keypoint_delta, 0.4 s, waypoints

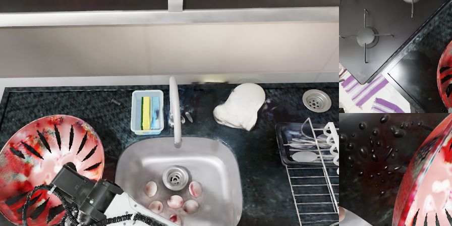R -224 810 187, -38 90 19, -78 -43 45, 8. L -514 582 97, -40 87 30, 70 7 71, 93. Camera 912, -1 87 49, 100 1 0

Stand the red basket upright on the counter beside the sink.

R501505501494496511507502504 L500500500503500504497499497
